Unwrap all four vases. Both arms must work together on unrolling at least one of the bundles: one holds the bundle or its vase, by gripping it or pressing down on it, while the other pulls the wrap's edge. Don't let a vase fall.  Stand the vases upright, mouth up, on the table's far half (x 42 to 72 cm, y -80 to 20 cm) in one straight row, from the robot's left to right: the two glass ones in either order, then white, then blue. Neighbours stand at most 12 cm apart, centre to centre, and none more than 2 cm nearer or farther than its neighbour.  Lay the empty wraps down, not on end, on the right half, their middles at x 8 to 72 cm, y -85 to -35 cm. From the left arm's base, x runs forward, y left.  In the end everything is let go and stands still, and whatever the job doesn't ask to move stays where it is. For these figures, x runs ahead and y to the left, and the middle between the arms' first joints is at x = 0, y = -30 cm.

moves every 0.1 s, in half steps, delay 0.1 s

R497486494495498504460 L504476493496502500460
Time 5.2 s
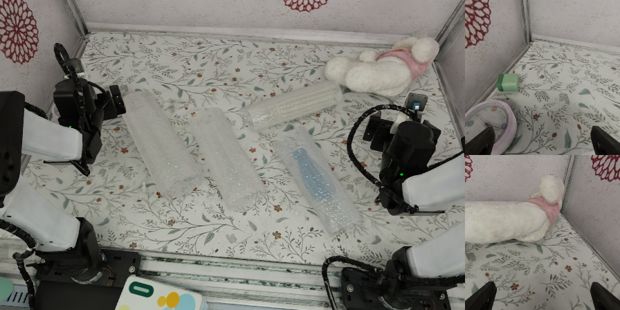C558 R600646364542523588591488460093 L415648388476537590597499526093

R494472490490496508460 L507452483489506498460
R490454485488494512461 L510424478488508497460
R488452486486494515482 L514406480488510497481
R489462484480492518491 L517420475480512498490
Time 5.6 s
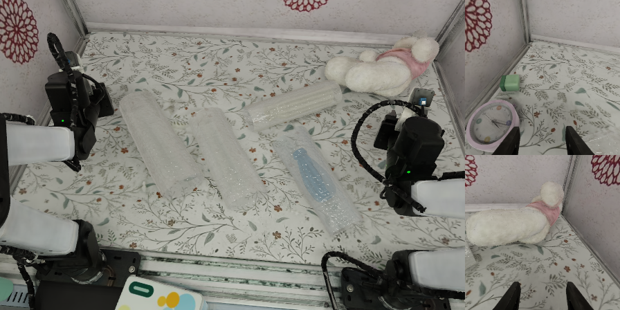C558 R599639362539525589592490462041 L416640385478539590597499524040

R489474479472492520500 L520440466470514499500
R482472475468490523500 L527452454463518499500
R475466471466490522500 L534454446461520500500
R459466467462486522500 L546462434456524500500
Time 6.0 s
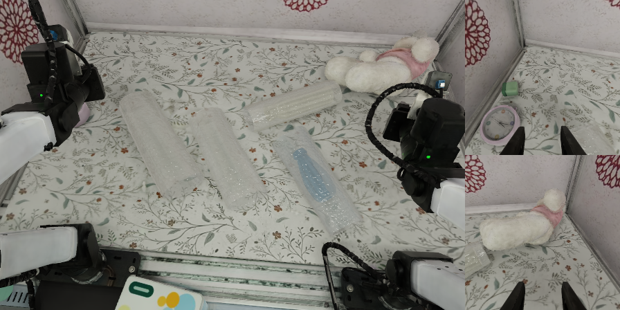C558 R597630360533534588594494467036 L419626382484546587598499518035

R446470461458484519500 L555472426453526500500
R455488466466488515500 L548490438462522501500
R442494464465486512500 L544496438464520502500
R435492461464484509500 L539496437464518502500
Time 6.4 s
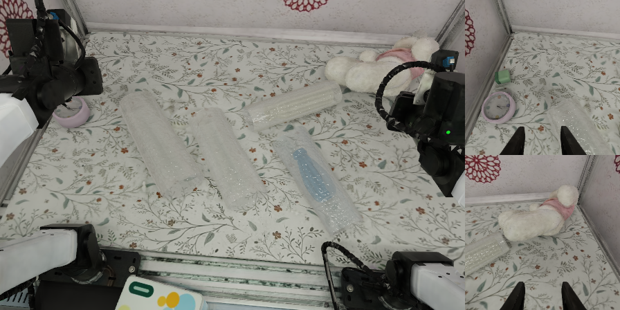C558 R590623356524549584597497474036 L425620375493561579600501508035

R428474464468484507500 L545482440468520502500
R425466465471484506500 L546470441471522502500
R427474462466486506500 L546474439471522502500
R431480459465488505500 L544476438469520501500
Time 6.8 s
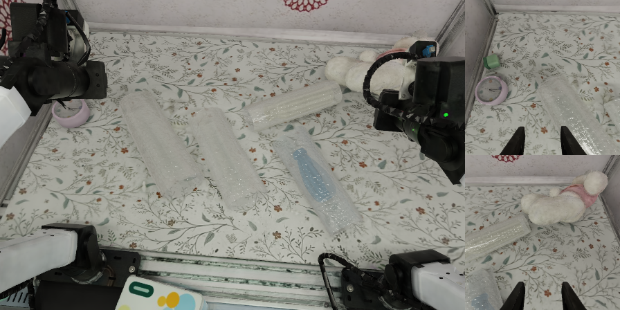C558 R577619353512562578599497487036 L432618367500572569600502498035

R433476460466488503500 L544480438467520501500
R434474459467490501500 L541484438467520501500
R440474460469490501500 L538486439467518501500
R462482466477496500500 L527490451476514502500
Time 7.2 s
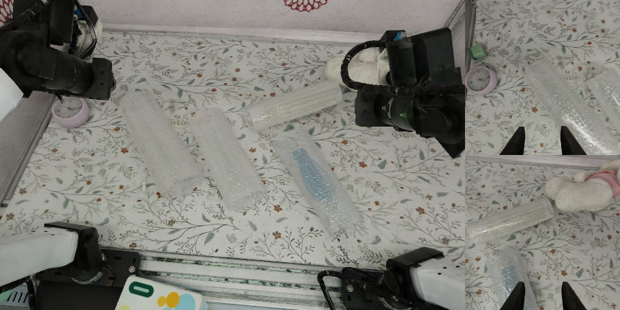C558 R562615348501575566600498501036 L440613359507582557599501485035

R474484469479498499500 L514494464483508501500
R477486472481498500500 L504498477490504501500
R471480478484496500500 L501496487
R472480481487496502500 L504490493
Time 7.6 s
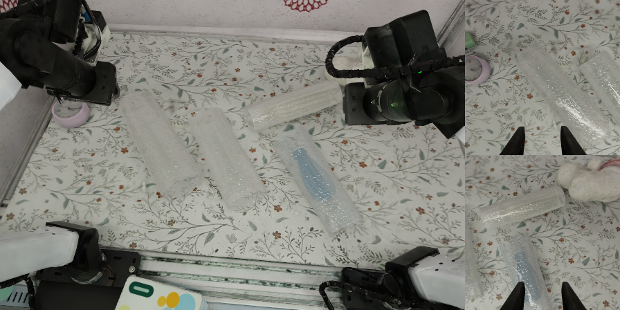C558 R558613345500580560600498504036 L441614355508586550598501483035

R476482481489498503500 L504488498
R482484483492498502500 L504488498
R483484485492498502500 L503490499
R484484488494498503500 L503494499
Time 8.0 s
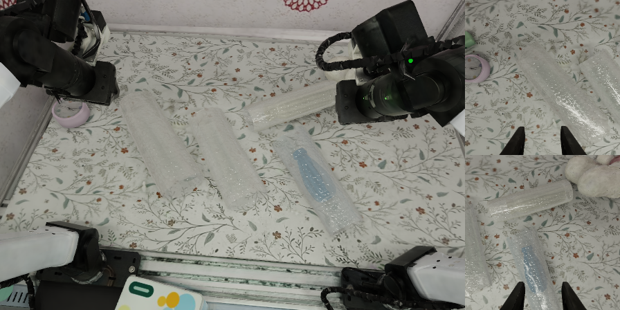C558 R554612343498583555600498506036 L441613355509586550598501482035

R483484490494498503500
R484484488494498503500
R489486491
R493486491
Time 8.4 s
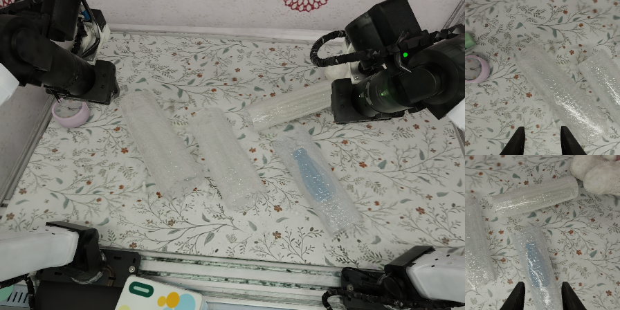C558 R551611342497585552600499508036 L442612355509586550598500482035

R497488494
R498488496
R497486498
R497486498
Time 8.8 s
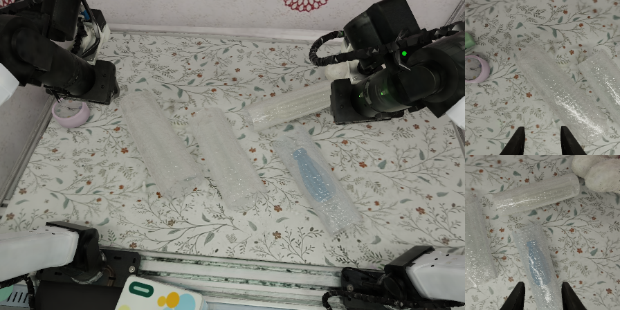C558 R551611342497586551600499508036 L442612355509586550598500482035

R497488498
R499494497
hold
hold
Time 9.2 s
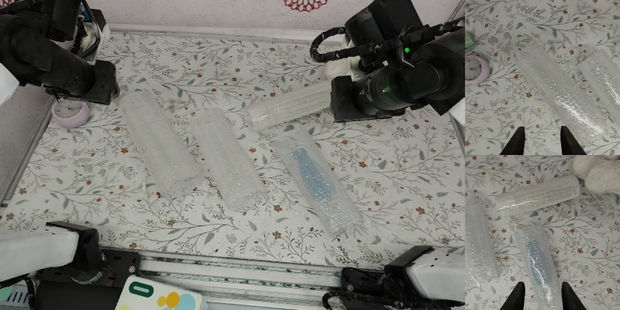C558 R551610342496586551600500508036 L442612355509586550598500482035

hold
hold
hold
R500528493494494499540 L525504485501500498500
R499556486486486496540 L551508469504502498500
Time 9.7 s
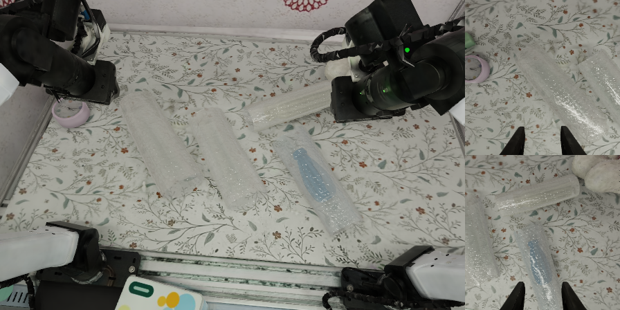C558 R551610342496586551600500508045 L442612355509586550598500481035

R502584478481480493538 L567512454505502496500
R502570480484482495518 L540514463505494496500
R500566484486480496510 L533512468505488496500
R499566486488478497500 L539514470506488497500
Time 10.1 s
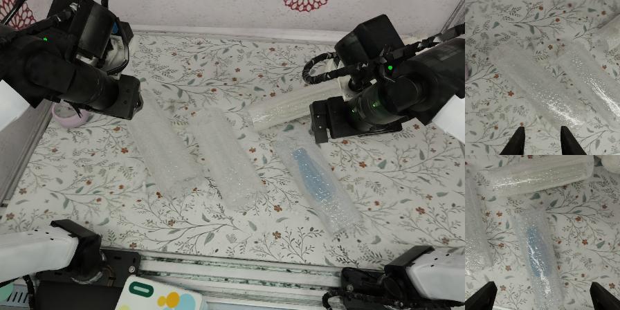C558 R551620338495591541599498515092 L454613348515585550596498474035

R502582480481476496500 L556518461506492497500
R503566483486480496500 L538514471506490497500
R501566487488480497500 L533512475506486497500
R498574487486478496500 L538512476509484496500
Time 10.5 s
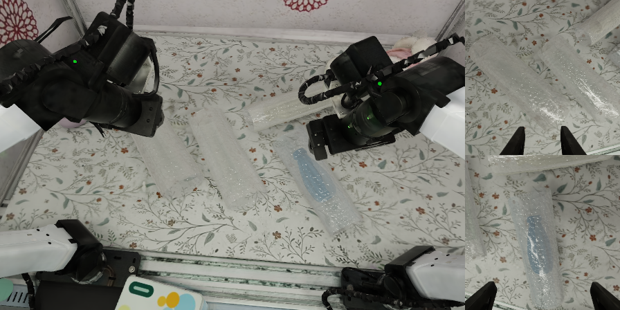C558 R551630335494594533597498523092 L464615341518585550596497471035

R501590482480476495500 L553516466509488496500
R502572485484480495500 L537516477508486498500
R501568491488484497500 L533518483508484498500
R499566495491486499500 L540518479508486498500
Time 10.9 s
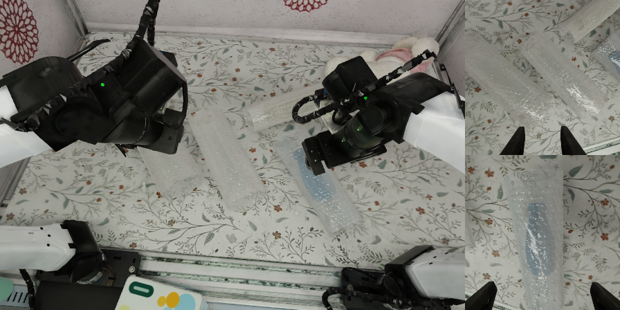C558 R551640333494597524595498531092 L474616334521583552595495469035

R500578496489486498500 L553522469508490498500
R500566496492488498500 L537518480507488500500
R500560500496490500500 L538514483508486498500
R499558506500494500500 L543510482510486494500
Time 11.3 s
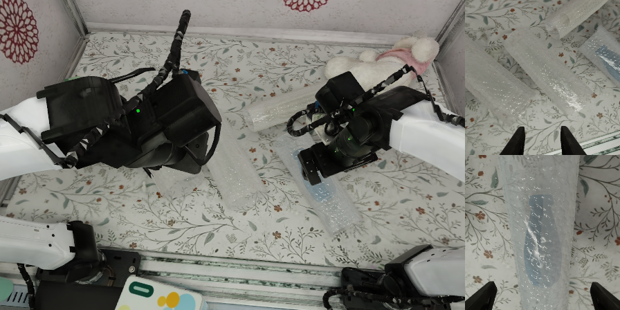C558 R550649332494598520593499536092 L483619327522582552595495468035

R499564506 L555508474512490495500
R500556504498496499500 L545502483511490493500
R501548505 L537496492511488493500
R501542505 L531494495511488493500
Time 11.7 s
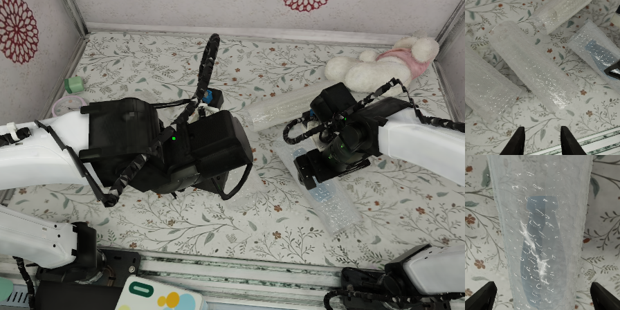C558 R550657333493598519593499537092 L492622321523581553594495468035

R502542501 L529496494510492494500
R504540498 L525498496509492496500
R504536498 L518498501509492496500
R505532496 L515496502509492496500
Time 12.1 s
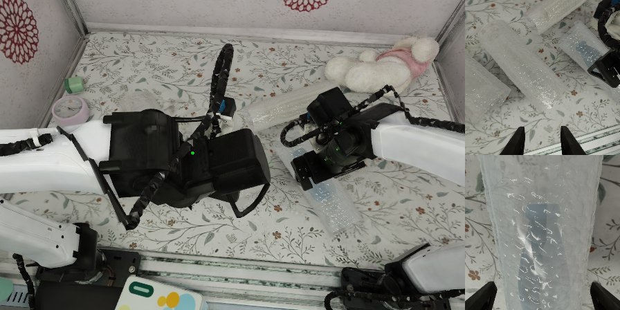C558 R549661335493598520593499537092 L497622318524580554595493468035

R507530492497496498500 L511496502510494499500
R508530491497496498500 L510496503510494499500
R508530491495496497500 L509496505510494499500
R509530489495496497500 L509496505510494499500
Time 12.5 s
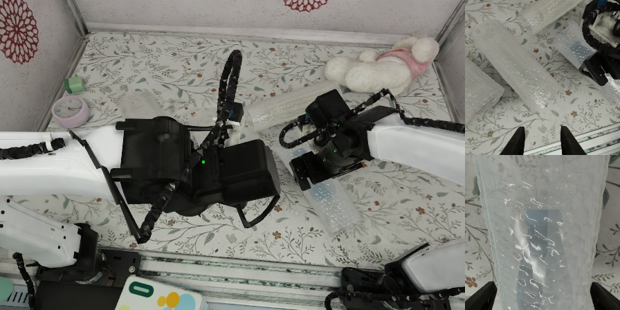C558 R549663336493597521593499537092 L500623316525579555594492468035

R507526488495496497500 L505496508509494501500
R508522486497496498500 L501496510507494500500
R508520486495496497500 L497496512507494500500
R511520486495496497500 L495496513509494501500
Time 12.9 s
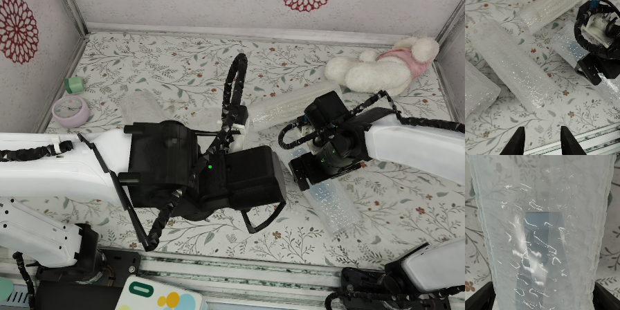C558 R548664336492597521593499537092 L502623315526579556595491468035

R511518486495496497500 L495496513508494502500
R510518487495496497500 L493496512508494502500
R507516488494496499500 L494498510506496501500
R504510493 L494498506
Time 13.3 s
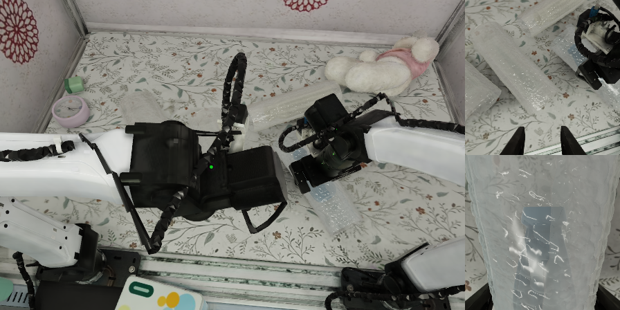C558 R549666335493598520593499538092 L502622316525578558595492470035

R504504498 L495500504
L496500502
L496502500
L496502500
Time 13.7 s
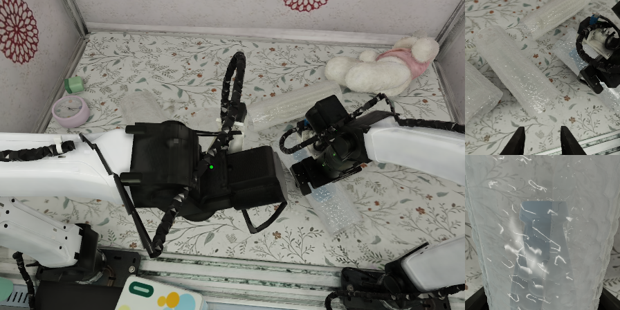C558 R549666335493598518592500539092 L502622317525577559595492471035

L496502500
L496502500
L498502499
hold
R501506498501502498495
R501514498501502498495
R501514498500502500492
R499508502500500500492
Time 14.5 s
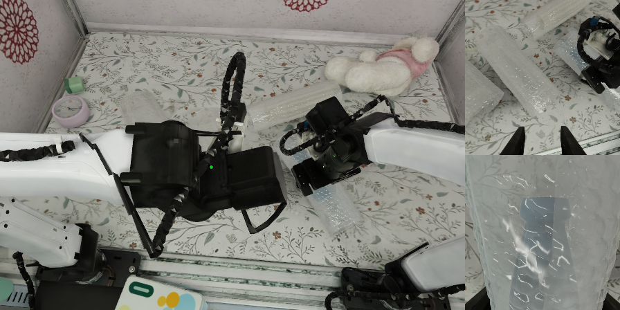C558 R550668334493598518592500539087 L502622317524577559595493471035

R497500505502500501492
R498498503503502499492
R500498504503502499492
R500500504503502499492
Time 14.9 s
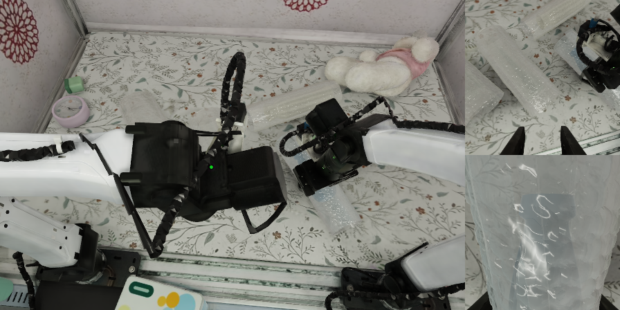C558 R550668334493598517592500539075 L502622317524577559595493471035

R507492500503516499492
R516484496502532501492
R520482493502540501492 L515518479
R524482491502542501495 L531534460502500501500
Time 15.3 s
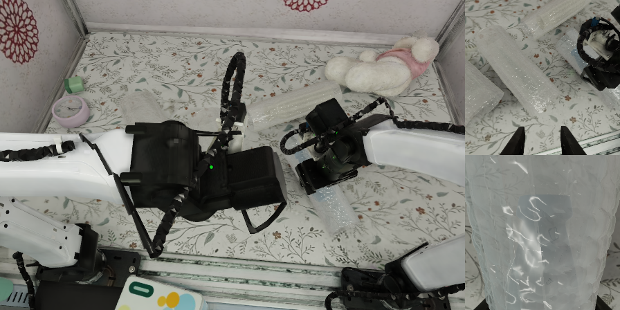C558 R550668334494598518594500533068 L502622317524577559595492471035

R523484493503542499495 L545548443503500499500
R518486497503532499506 L535540460
R517488499503532499500 L536534466506494494500
R517488499503534499500 L540532463507494492500
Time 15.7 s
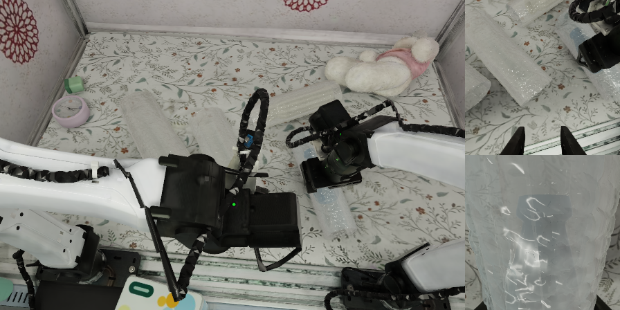C558 R553667333496598518599500517068 L507629308524578558594495468035

R520486498503538499500 L552542452507494492500
R517486499504530498500 L543532463504496493500
R518488497504532498500 L551522469506494490500
R518488497504534498500 L562516469505494487500
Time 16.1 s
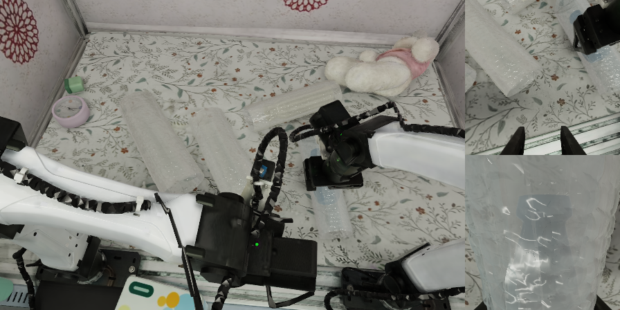C558 R554667332499598518600500502068 L512637301523577559595496468035

R521490496504538498500 L571522463507494488500
R521492496504540498500 L579530468507496492500
R524496495504542498500 L585528483508494495500
R524498495504540498500 L586522493508494495500
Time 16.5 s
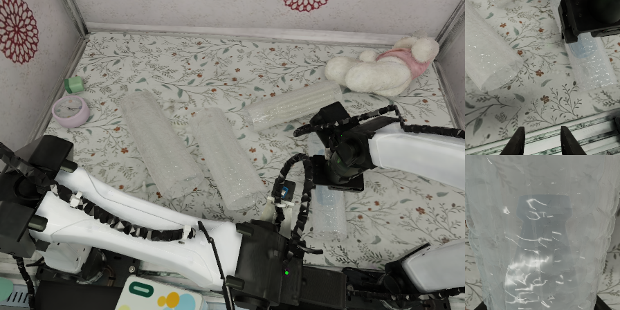C558 R556668332502598518599500487068 L521642296523576561595496469035

R519498495504530498500 L581532501508496495500
R516496496502522497500 L568542507506496497500
R515496495502514497500 L558546511505496499500
R515496495502510497500 L544546517505498499500
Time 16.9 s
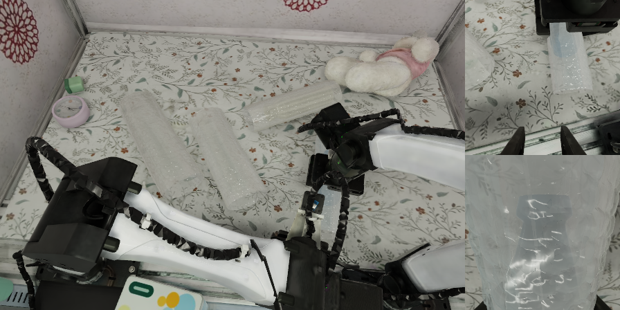C558 R557668332504598519597501476068 L532648294523575562595496470035

R512496495502508497500 L531540518505498496500
R512496495500508496500 L520534517505498496500
R511496497500506496500 L514534515505500499500
R508496498 L508538514506500501500
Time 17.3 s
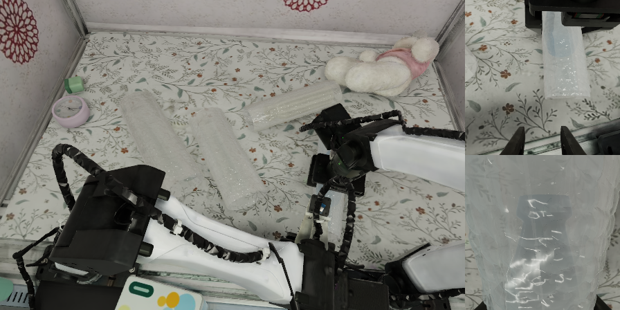C558 R557668332505598519596501473068 L537654295524574562596494471035

R504496500 L505536515505500503500
R503496502 L505532515505500503500
R501496503 L506530513505500503500
R498496503 L504530514505500503500
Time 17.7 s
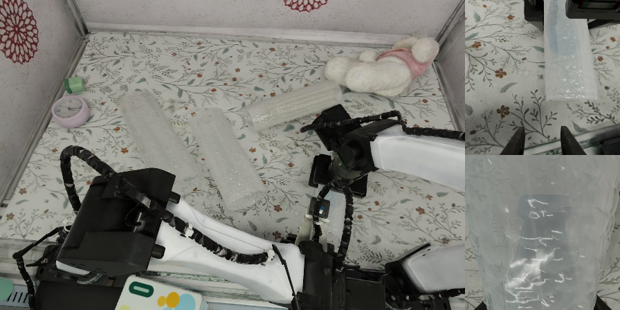C558 R559668331507598518596498471068 L538657296524574562595493471035

R496496502 L502530513505500503500
R496498502 L502524513507500504500
R496498502 L500518512507500504500
R496498502 L500514512505500503500
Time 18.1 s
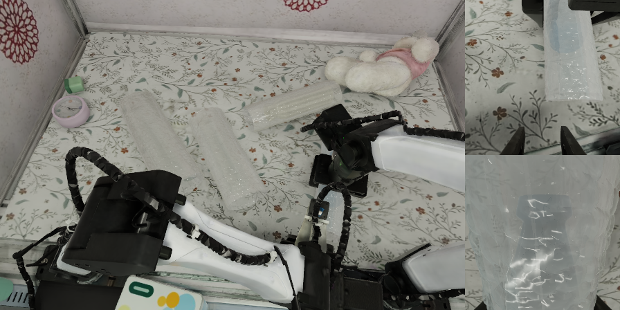C558 R559668331507598519596498471068 L538660296524574563595493471035

R496498502 L500512512505498503500
R496498502 L498512511505498503500
R496498502 L498512511505498503500
R496498502 L499510509
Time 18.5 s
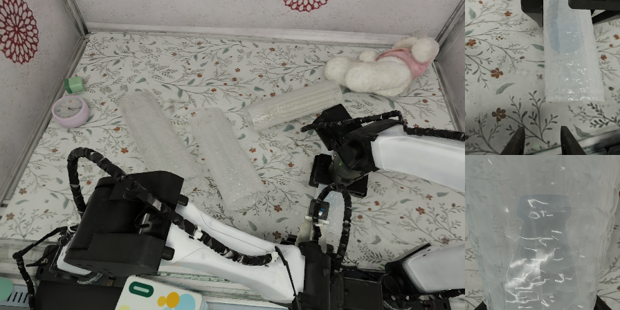C558 R559668331507598519596498471068 L538661297524574563595494471035

L500506507
hold
hold
hold
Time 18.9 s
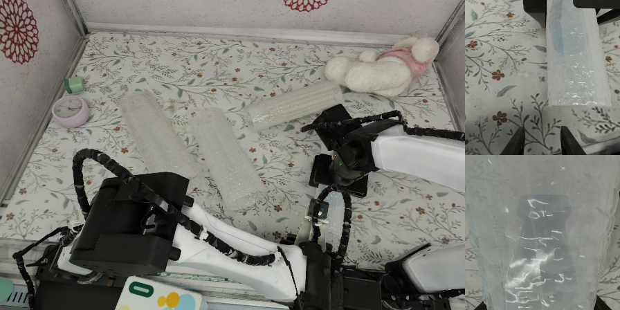C558 R559668331507598519596498471068 L538661298523573564596495471035

hold
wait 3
R499498502502498501521
R499498502502498501521
R499500502502498501513
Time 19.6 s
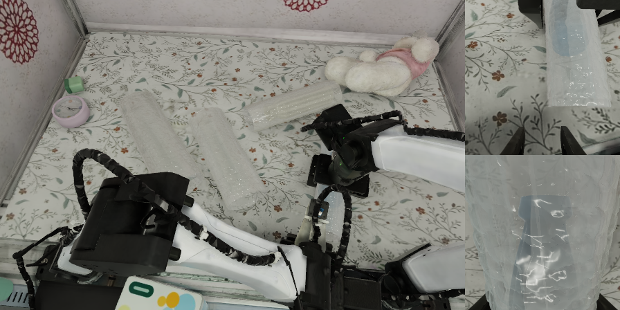C558 R559667331507598519596499471082 L538661298523573565596495471035

hold
hold
hold
R500474493
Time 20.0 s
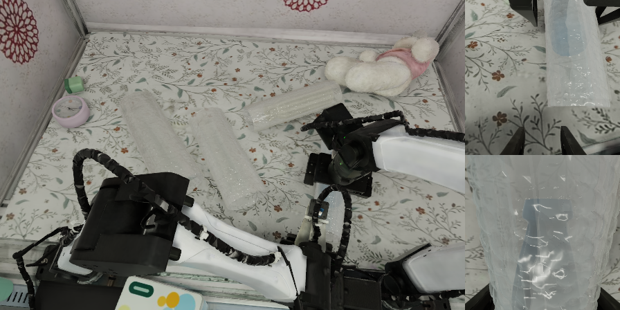C558 R558667332506598520596500472088 L538661298523573565596495471035

R498444487
R497426485
R506416494 L509516508
R515422495490500497500 L519534516500496500500
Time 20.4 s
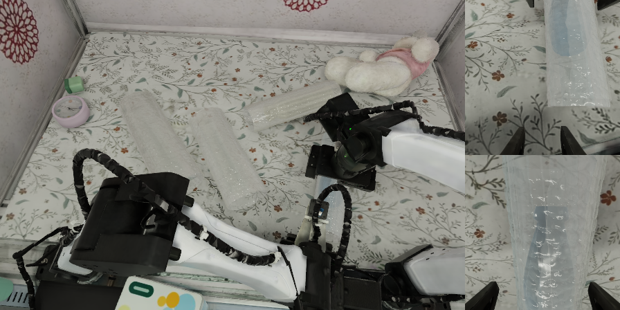C558 R557658333504597523596502473088 L538662298523573565596495471035

R518448492489500496500 L519534516
R529460510489500496500 L520526521
R534472520487498495500 L523510520
R536472537489496496500 L524502521500498493500
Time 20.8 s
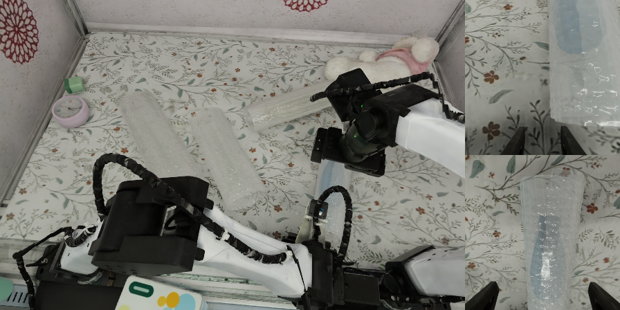C558 R559647336504597523596503472088 L539668301520573565596498473035

R522486525490494497500 L520502514
R519494516490492497500 L517500510
R515496514490494497500 L514496508
R516494521492496498500 L514494511
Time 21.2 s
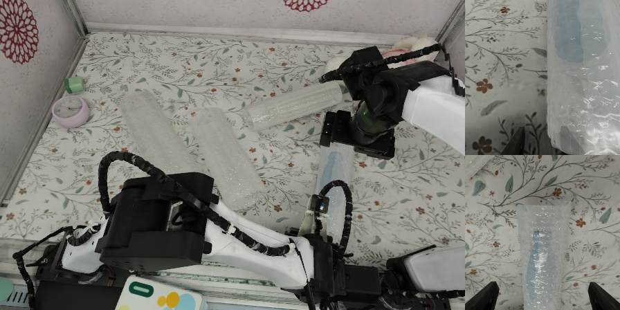C558 R563643342505597522596502473088 L541669304520573566597497474035

R515494523494496499500 L513496513
R512498514494496499500 L513496510
R510500511494496499500 L510496506
R509502508494498499500 L511496504
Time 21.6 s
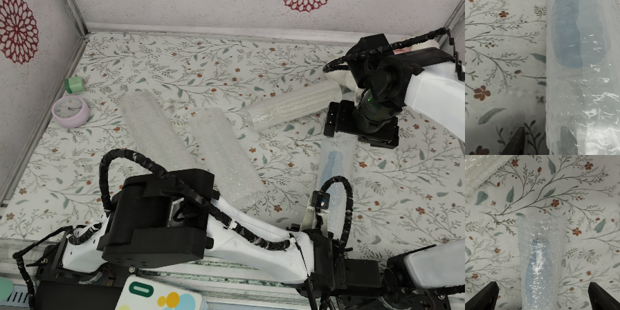C558 R565641346505597522597501475088 L541669306520573566597497474035

R508502510494498499500 L510496506
R510500511494500499500 L510496506
R508502510494500499500 L510498506
R507504504493500500500 L510498503
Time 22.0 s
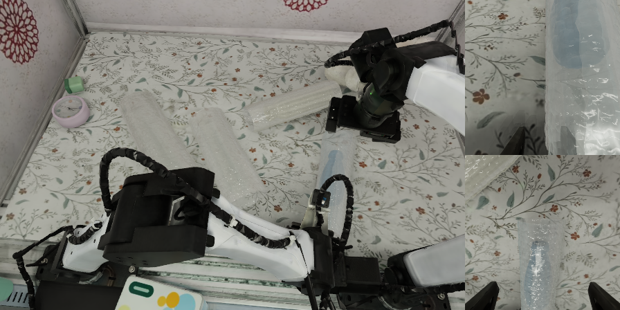C558 R566640349505597522597501476088 L542669307520572566596497474035

R505508499493500500500 L509498501
R503508495493500500500 L507496500
R502508497494500499500 L507496500
R502508497494500499500 L507496500
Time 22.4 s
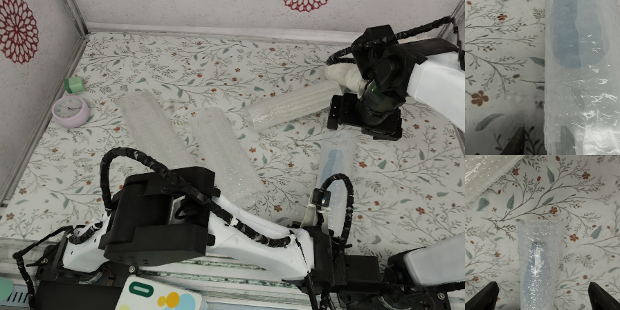C558 R566640349504597522597501476088 L542669307521572566596496474035

R502508497494500499500 L507496500
R502506497 L505498499
R501504498
hold
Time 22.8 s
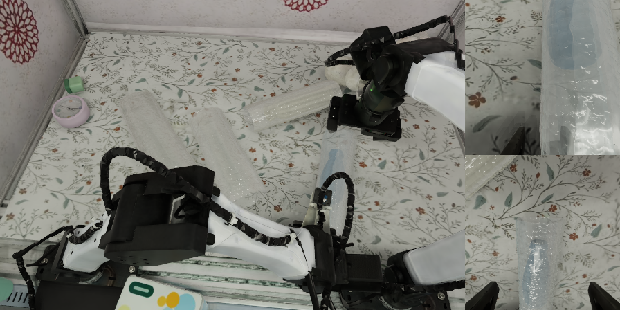C558 R566641349505598520597500476088 L543669307521572566596495474035

hold
hold
hold
L498502499499500502464
L498502499499500502464
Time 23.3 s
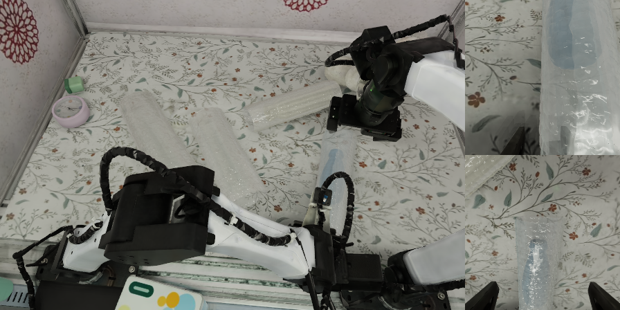C558 R567641349505598519597500476088 L543669307521572565596495474025

L498500499499500502485
L496504500
L496504500
L496504500
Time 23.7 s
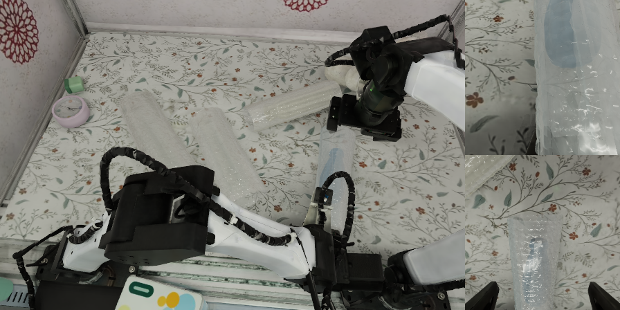C558 R567641349505598519597500476088 L544669307522572565596494474004

L496500500496500486497
L496498500492500470497
L493496500488500458497
L497492498485500451497
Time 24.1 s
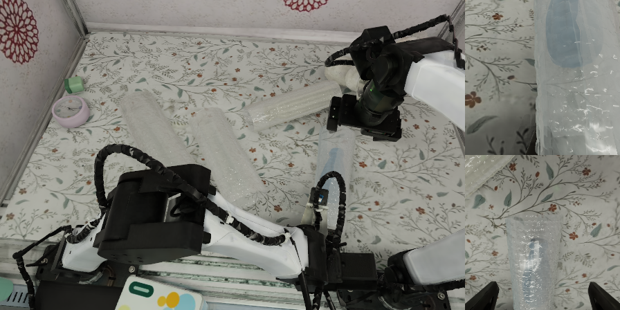C558 R567641349505598519597500476088 L543669307527571564596487474003

L503488499485500447497
L508484498484500444497
L511478497483500441497
L512476495482500440497
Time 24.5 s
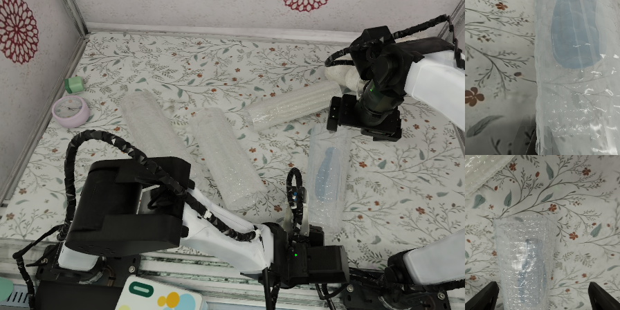C558 R567641349505598519597500476088 L540670308542568561591466475003

L514472496481500438497
L514470496479500437497
L515468495480500435497
L514464496479500434497
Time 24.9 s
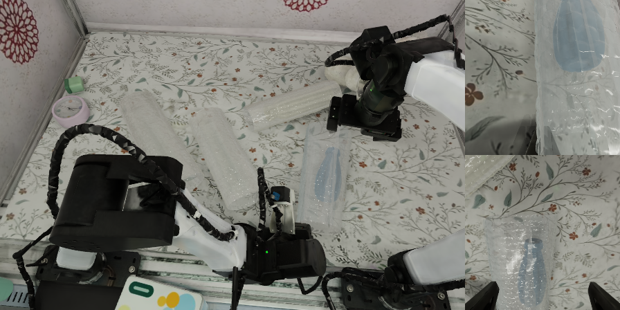C558 R567641349505598519597500476088 L540671308557559557580444478003

L515464495482500448497
L515466495487500462497
L517468494492500474497
L515472495493502480497
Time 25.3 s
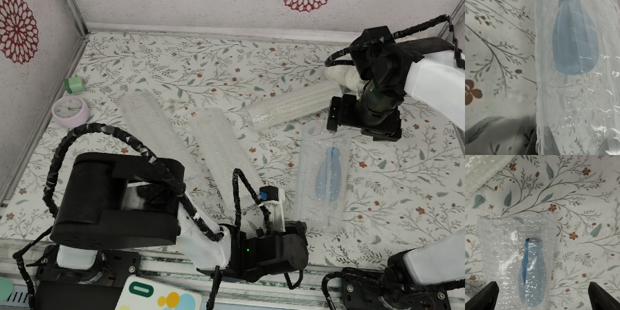C558 R567641349505598519597500476088 L540670308566552554569430482003

L510476494496502484497
L509478496496502484497
L508478495496500486497
L508480495499500490497
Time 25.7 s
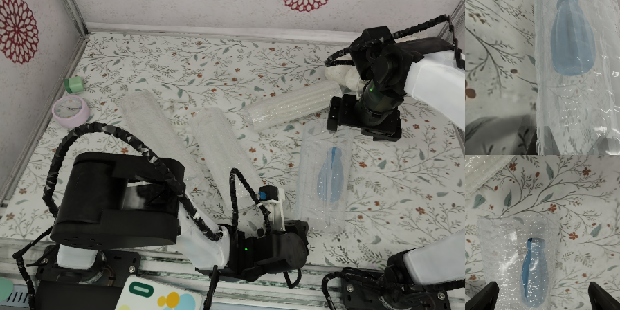C558 R567641349505598519597500476088 L541669308569550553566427484003

L506484497500500493497
L504486498
L503490499
L500492500
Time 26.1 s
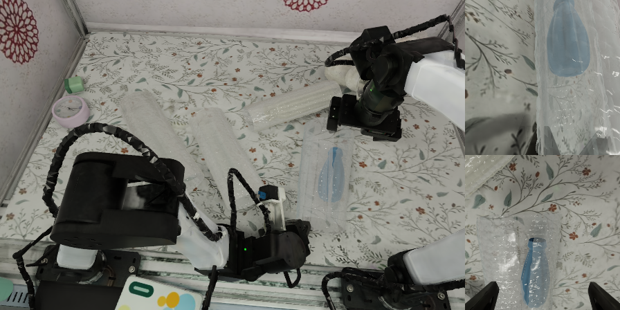C558 R567641349505598519597500476088 L542667308570548553563424484003

L500494500
L498496499
hold
hold
